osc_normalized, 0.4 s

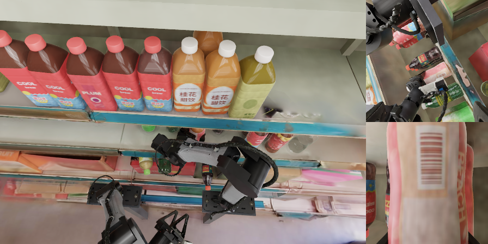R 254 -87 438, 80 -41 -44, 45 89 -1, 62. L -63 -39 380, 81 -57 -9, 20 43 -88, 91. Camera -146 -45 1236, 49 2 -87, 6 -100 1

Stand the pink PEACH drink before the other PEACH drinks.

[-0.003, -0.002, -0.001, 0.000, 0.000, 0.000, 0.54, 0.000, 0.000, 0.000, 0.000, 0.000, 0.000, -0.94]
